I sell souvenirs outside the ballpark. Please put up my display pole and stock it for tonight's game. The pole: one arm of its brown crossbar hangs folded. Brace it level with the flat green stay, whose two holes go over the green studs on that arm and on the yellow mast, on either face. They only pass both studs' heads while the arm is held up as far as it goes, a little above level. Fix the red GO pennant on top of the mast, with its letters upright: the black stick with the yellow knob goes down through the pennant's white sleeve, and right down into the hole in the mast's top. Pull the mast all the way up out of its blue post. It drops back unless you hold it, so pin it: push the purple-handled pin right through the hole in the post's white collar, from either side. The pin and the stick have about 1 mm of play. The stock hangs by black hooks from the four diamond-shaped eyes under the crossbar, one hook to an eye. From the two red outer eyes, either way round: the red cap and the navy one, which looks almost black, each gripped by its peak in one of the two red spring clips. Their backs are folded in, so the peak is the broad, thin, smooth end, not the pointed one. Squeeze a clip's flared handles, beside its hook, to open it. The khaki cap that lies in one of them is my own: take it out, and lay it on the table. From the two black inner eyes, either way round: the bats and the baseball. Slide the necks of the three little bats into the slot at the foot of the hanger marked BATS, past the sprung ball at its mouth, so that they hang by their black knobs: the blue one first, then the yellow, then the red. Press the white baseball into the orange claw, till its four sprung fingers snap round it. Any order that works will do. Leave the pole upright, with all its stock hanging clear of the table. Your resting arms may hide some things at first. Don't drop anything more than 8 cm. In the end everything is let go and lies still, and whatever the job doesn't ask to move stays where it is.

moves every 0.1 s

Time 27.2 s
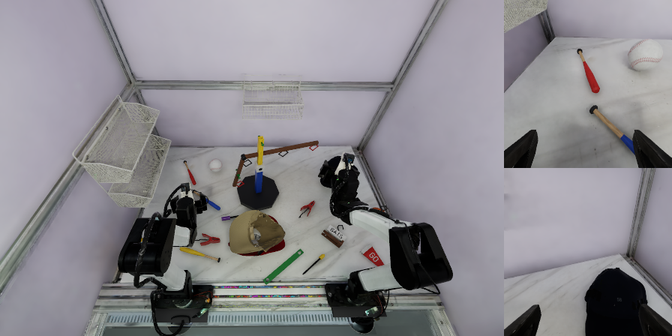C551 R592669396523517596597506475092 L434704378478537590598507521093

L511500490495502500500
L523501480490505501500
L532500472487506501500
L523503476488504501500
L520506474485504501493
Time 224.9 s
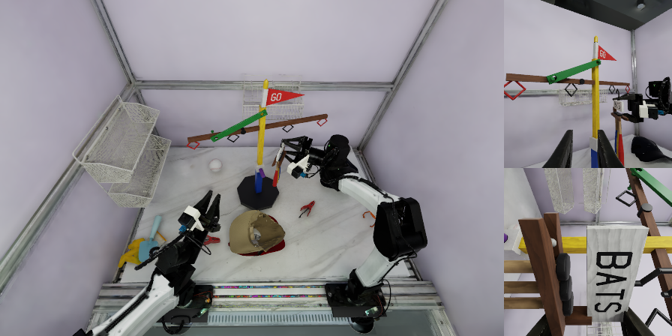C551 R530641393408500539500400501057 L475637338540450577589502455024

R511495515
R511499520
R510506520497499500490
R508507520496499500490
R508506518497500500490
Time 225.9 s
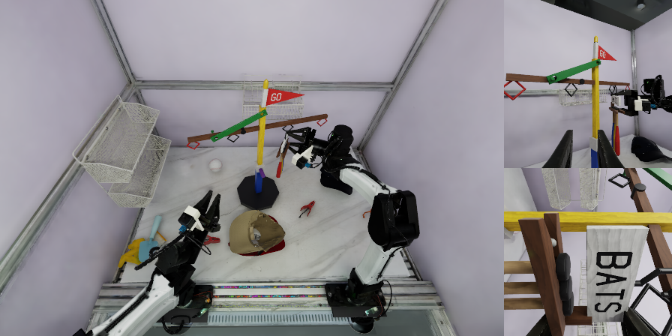C551 R533638401407500537500400499057 L475637338540450577589502455024

R503504514498503500490
R503503511
R503503510
R503503510
R504503510
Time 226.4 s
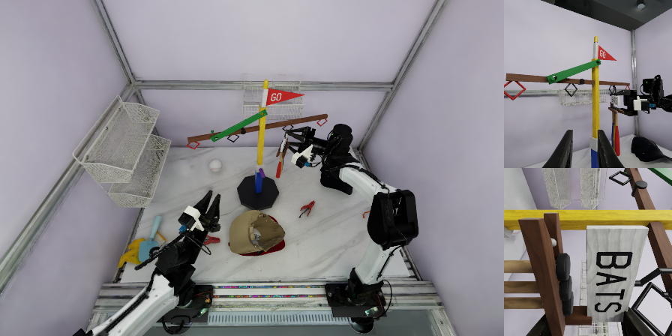C551 R533638402407500537500400500057 L475637338540450577589502455024

R504503510
R503503509
R503503507
R503502504
R502501502
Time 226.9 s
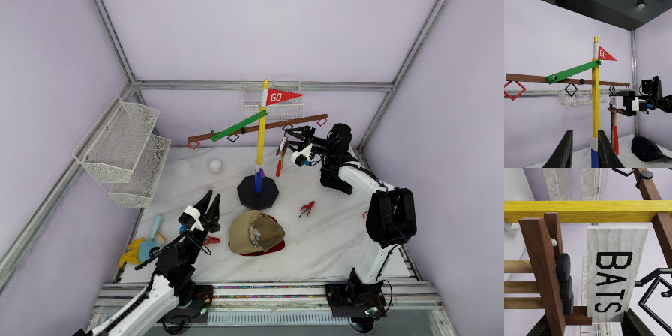C551 R534639404408500539500400501057 L475637338540450577589502455024

hold
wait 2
R501500501
R502501503
R503501505
R503502506
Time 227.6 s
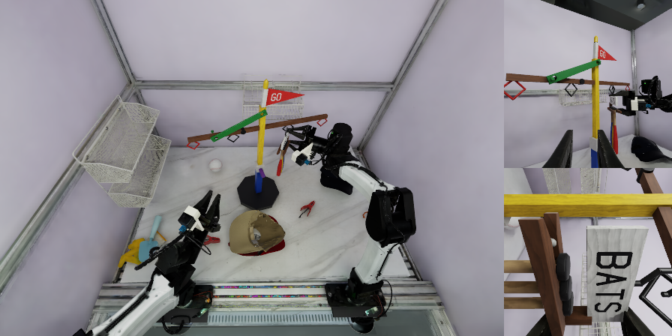C551 R535639405408500540500400500057 L475637338540450577589502455024

R503504506
R502505505
R501506504
R501506503501498500490
R500506501
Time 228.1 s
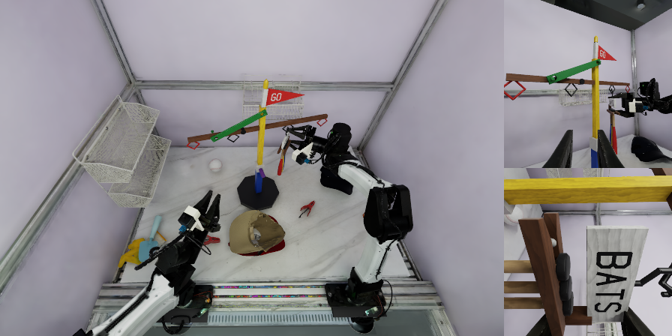C551 R536642408409501541500400502057 L475637338540450577589502455024

R500506499503498501490
R499503498503498501490
R499506496
R499510496
R499514496499498500490
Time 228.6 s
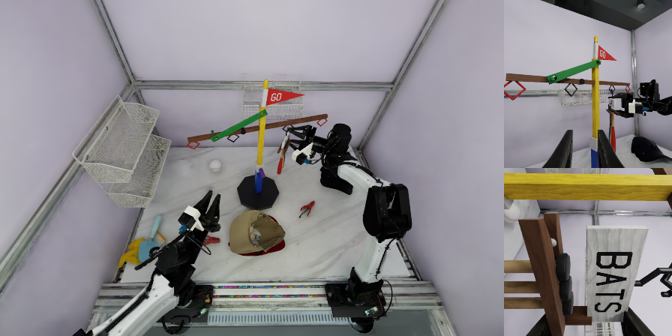C551 R536642409409499541501400499057 L475637338540450577589502455024

R499513496498498500490
R499512496498498500490
R499510496
R499509496
R499509496
R499509496
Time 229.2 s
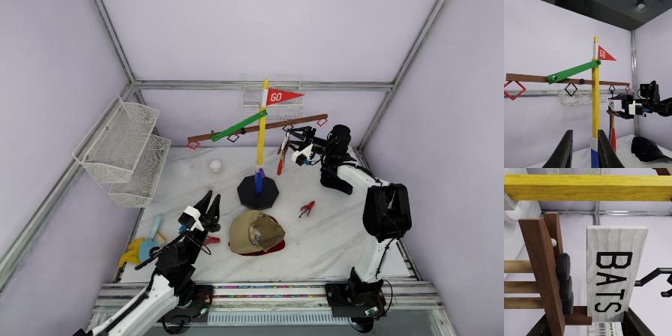C551 R536643409409499541501400499057 L475637338540450577589502455024

R499508497
R499506498
R499504499
R499504499
R499504500
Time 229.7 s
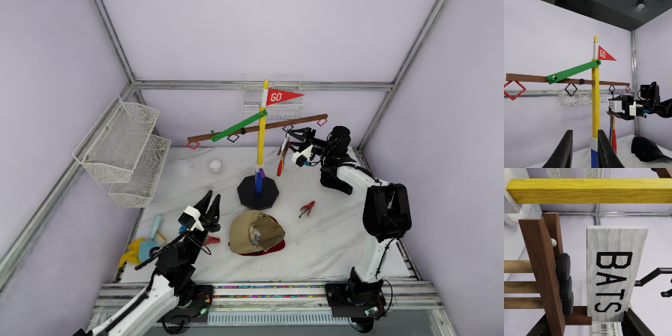C551 R536644408408499540501400500057 L475637338540450577589502455024

R499504500
R499503500
R500504500
R500503500
R499503500
R500503500
R500503500
R500503500
R499503500
R500503500
R500503500
R500503500
R500503500
R500503500
R500503500499499499525
R500503500499500499525
R500501500499500500517
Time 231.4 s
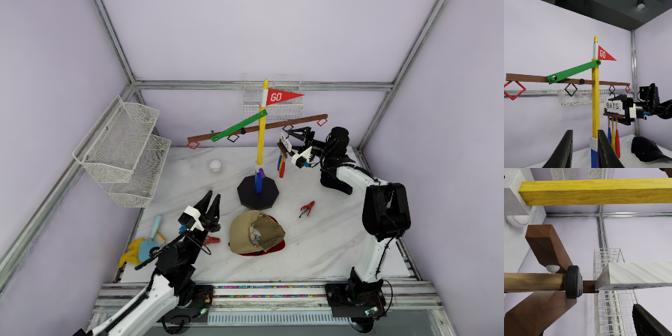C551 R536647408408502539500400503081 L475637338540450577589502455024

R500493500
R500487500504501501500
R500487500504501501500
R510485494504500501500
R518483490505500501500
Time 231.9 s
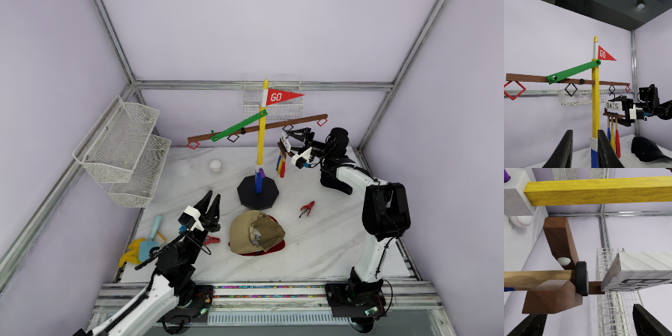C551 R537648408408502540499400504081 L475637338540450577589502455024

R523483487505500501500
R519482486505500501500
R514481486505499501500
R511484487504498501500
R511488488
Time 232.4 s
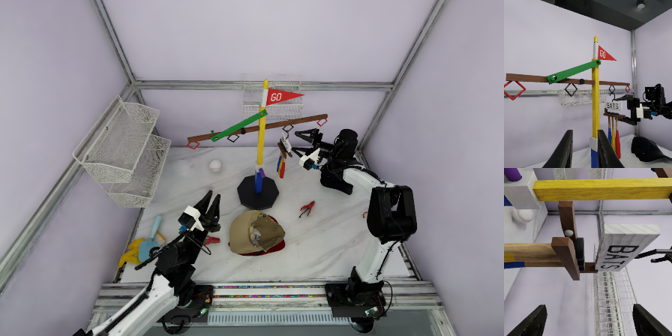C551 R544647406408501540500400502081 L475637338540450577589502455024

R512490489
R510489489
R509488489502499501500
R509487489
R508487490
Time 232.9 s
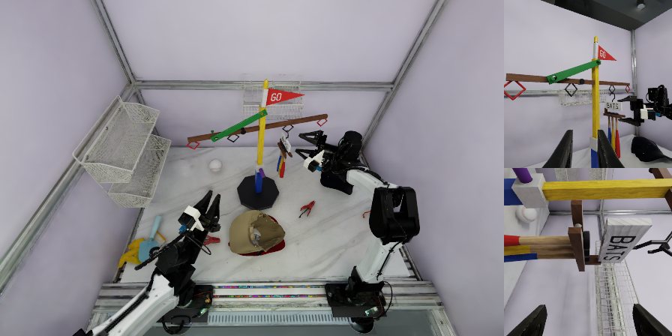C551 R548648405408501540500400502081 L475637338540450577589502455024

R505487491
R503487492
R501487492
R501487493
R502487493
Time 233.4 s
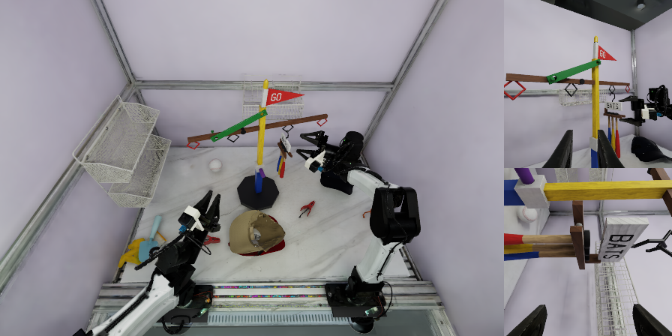C551 R548648405408501540500400502081 L475637338540450577589502455024

R502487493
R501488494
R501492496
R500498499
R500502501
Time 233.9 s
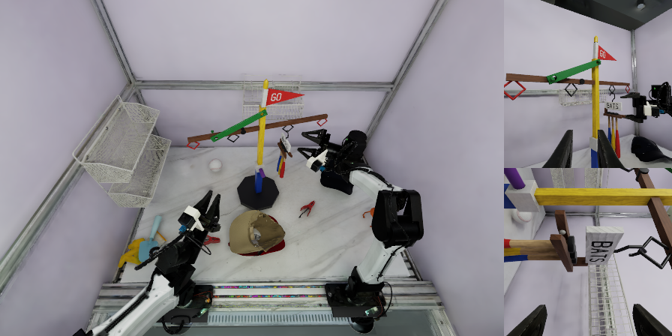C551 R549644403408499539501400500081 L475637338540450577589502455024

R500503501
R500503501
R500503501
R500503501
R500502501
R500502501
R500502501
R500502501
R500502501
R500502501
R500502501
R500502501
R500502501
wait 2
R498506503495505497500 L498508513495501501508
R496510506490509495500 L496516526489502501508
R495511507489511494500 L497521532486503501505
R496502503490512493500 L499523533484504502509
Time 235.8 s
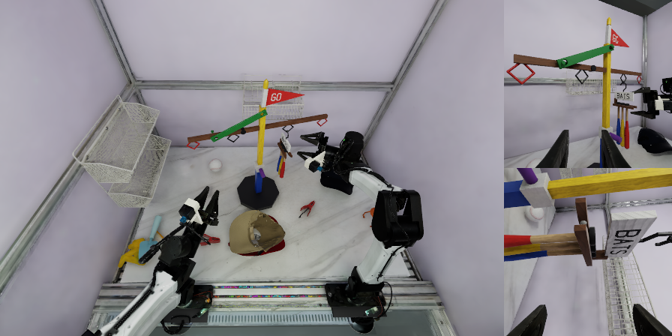C551 R549651405411508545498401513081 L472643346537459583591499459034

R496493499492512492500 L499520530486504502508
R497486498493513492500 L495518532487501502500
R499484498497510494500 L499512522491502501500
R499487498496510494493 L499512522491502501509
R499491498494511494493 L496512524491500502509
